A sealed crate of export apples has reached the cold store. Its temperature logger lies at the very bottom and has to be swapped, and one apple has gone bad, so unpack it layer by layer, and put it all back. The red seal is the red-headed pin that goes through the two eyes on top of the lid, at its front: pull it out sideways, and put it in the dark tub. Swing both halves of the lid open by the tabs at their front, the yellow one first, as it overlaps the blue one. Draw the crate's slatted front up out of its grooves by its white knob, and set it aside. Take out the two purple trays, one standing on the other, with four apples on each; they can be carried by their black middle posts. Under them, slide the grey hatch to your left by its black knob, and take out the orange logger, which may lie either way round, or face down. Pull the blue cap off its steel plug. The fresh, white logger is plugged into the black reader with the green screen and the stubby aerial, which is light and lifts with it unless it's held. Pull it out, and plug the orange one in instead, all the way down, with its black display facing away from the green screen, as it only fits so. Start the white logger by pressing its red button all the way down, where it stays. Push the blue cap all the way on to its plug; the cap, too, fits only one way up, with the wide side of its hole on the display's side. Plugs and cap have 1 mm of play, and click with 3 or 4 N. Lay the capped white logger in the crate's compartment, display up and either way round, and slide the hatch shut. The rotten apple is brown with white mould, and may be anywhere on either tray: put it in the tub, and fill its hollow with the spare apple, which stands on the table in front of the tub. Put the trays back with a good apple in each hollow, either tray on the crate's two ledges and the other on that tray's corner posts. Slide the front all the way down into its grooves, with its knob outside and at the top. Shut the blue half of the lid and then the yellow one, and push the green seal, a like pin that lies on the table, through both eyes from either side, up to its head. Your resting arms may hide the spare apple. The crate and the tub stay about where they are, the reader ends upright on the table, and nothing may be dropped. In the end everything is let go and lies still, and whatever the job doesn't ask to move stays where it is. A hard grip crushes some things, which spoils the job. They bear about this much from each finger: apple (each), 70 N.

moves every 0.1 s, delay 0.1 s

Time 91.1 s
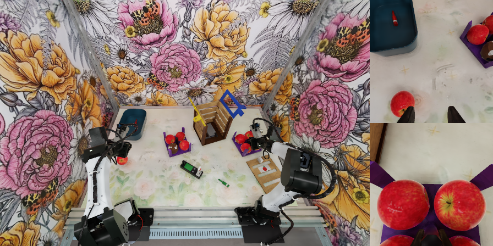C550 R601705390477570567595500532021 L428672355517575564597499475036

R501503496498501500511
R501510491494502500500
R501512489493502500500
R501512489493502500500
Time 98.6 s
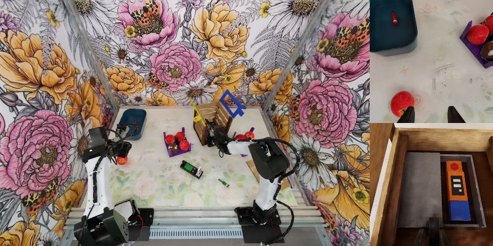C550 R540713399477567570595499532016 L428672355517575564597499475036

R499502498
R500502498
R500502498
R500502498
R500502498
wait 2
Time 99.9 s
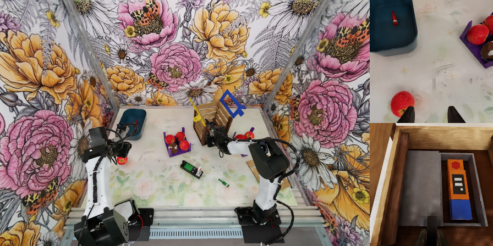C550 R540713399476568570595500532011 L428672355517575564597499475036

R504501501500501500495
R504501501500501500495
R503501500500501500495
R505501497500499500505
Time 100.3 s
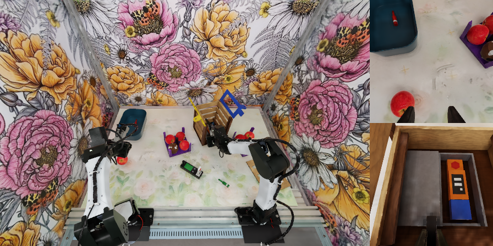C550 R540713399476568570595500532010 L428672355517575564597499475036

R506501494500497500500
R506501494
R507501492500497500500
R508501489499496499500
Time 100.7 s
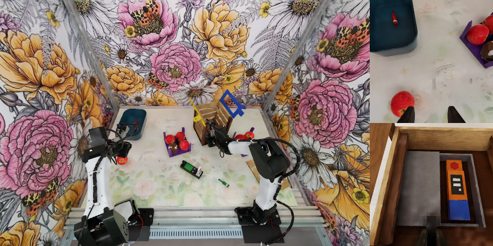C550 R541713399475567570594500533010 L428672355517575564597499475036

R507501488499495499500
R507501485498494499500
R507501484498494499500
R506501484498495499500
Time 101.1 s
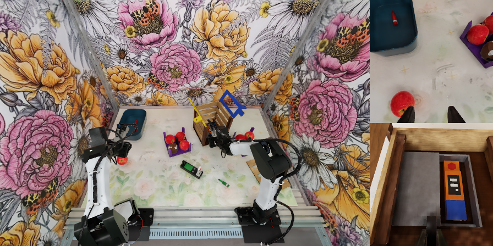C550 R542713398473566570593500536010 L428672355517575564597499475036

R505501486497496499500
R504501488497497499500
R503501489497498499500
R503501489497498499500
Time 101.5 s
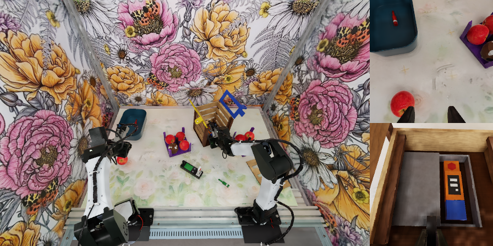C550 R543713397471566570593500538010 L428672355517575564597499475036

R503501489497498499500
R503501490497498499500
R502501493
R501501496
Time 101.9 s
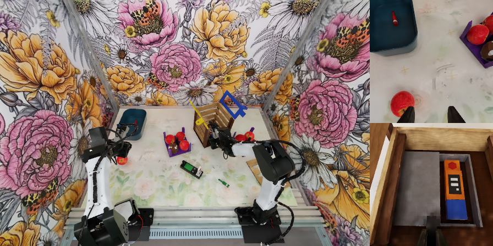C550 R544713395471567568592500539010 L428672355517575564597499475036

R500501498
hold
hold
R500501500500500500514
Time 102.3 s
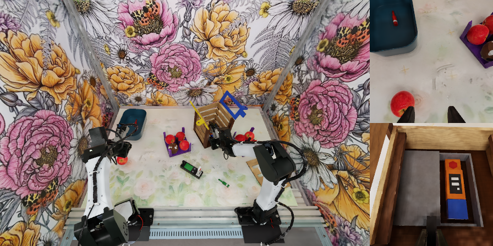C550 R544713395470568568592500540010 L428672355517575564597499475036

R500500500500500500509
R500499501501501500505
R499492507504501501500
R498490510506501501500
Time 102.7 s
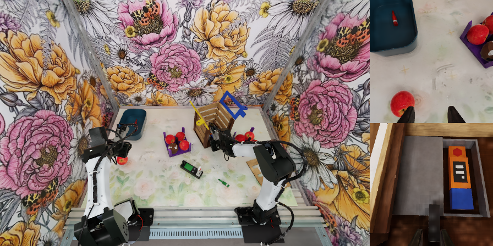C550 R544716392471571564591501540019 L428672355517575564597499475036

R499490510506501501500
R498490509505501501500
R501487502504501500500
R504484494
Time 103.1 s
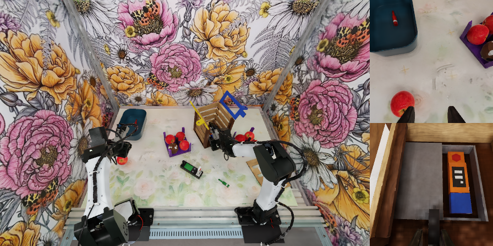C550 R544715393470569566591501540019 L428672355517575564597499475036

R511479497500501499500
R517479499496500498500
R518486512491500495511
R516492521488499493511
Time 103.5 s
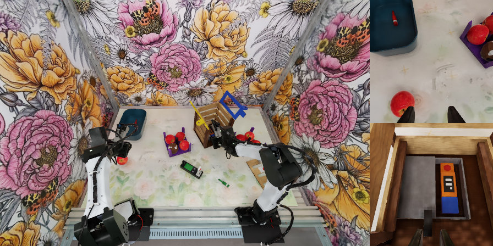C550 R546707394471568568592501538022 L428672355517575564597499475036

R510496522487497492506
R504516513486496492500
R501534502485496492500
R500539498486497493500
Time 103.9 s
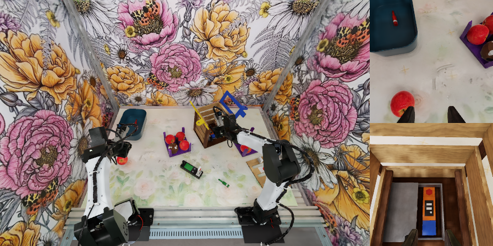C550 R549698404474570567593498538029 L428672355517575564597499475036

R499532500489498495500
R498522504492498496500
R497517505494498497500
R497517506494498497500
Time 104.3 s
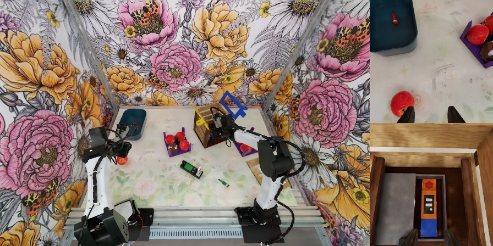C550 R549704405476576561592498538029 L428672355517575564597499475036

R498519504494498496500
R498520503494498496500
R500519500494498496500
R501517499495498497500
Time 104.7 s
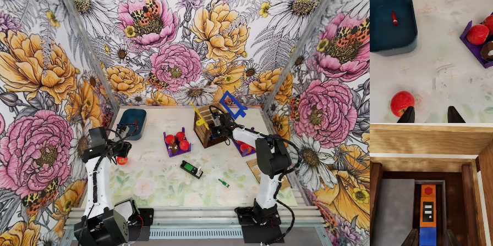C550 R548705408476576560592498538029 L428672355517575564597499475036

R501516498495498497500
R500515498495498497500
R500515498495498497500
R500515498496498497500
R501514497496499498500
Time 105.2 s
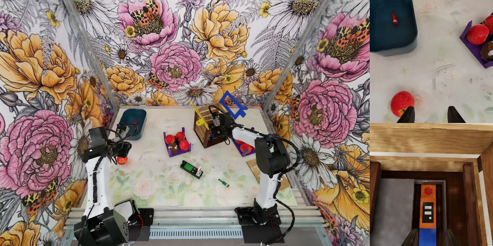C550 R548707408477578559592498539029 L428672355517575564597499475036

R501509497497499498500
R501504498
hold
R499499501
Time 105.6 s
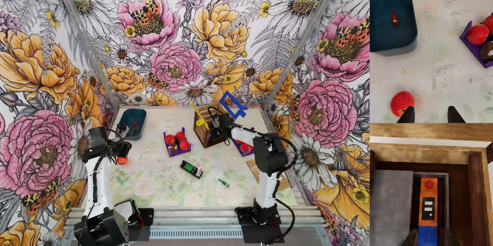C550 R548710407478580556592497540029 L428672355517575564597499475036

R499498502
R500498502
hold
hold
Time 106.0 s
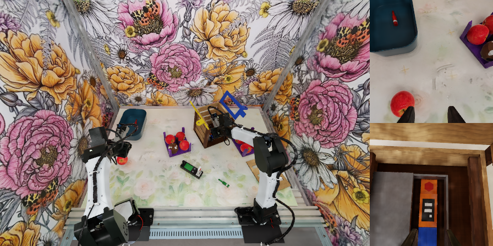C550 R548709407478580556592497540029 L428672355517575564597499475036

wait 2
R496506506503500501500
R492510511505500503500
R492509512505500503500
R492509512505501503500
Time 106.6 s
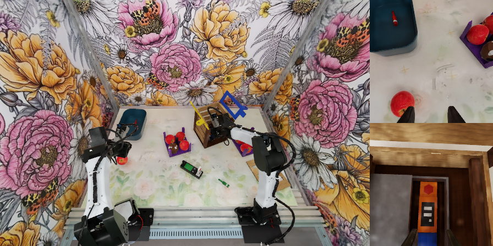C550 R547712409477579557592497540029 L428672355517575564597499475036

R492506511505501503500
R492504512505501503500
R493503510504501503500
R494502509503501502500
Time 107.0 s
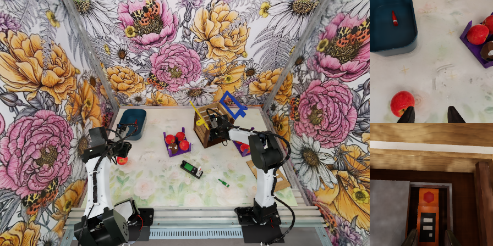C550 R546715411476577559591497540029 L428672355517575564597499475036

R494504508
R494506507
R495509506
R496510504
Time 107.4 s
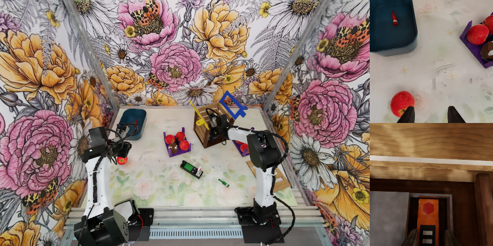C550 R545715415475575562591497540029 L428672355517575564597499475036

R497510502
R498510499
R499510497498501500495
R499510496498501500495
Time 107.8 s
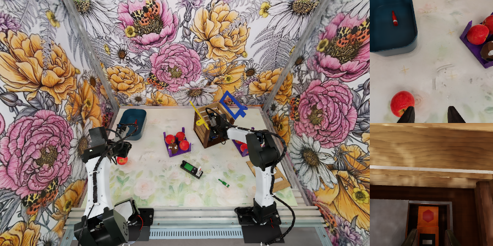C550 R544714416475574562591497540028 L428672355517575564597499475036

R499510496498501500490
R500510497498501500490
R501510496498501500490
R503510496498501500492
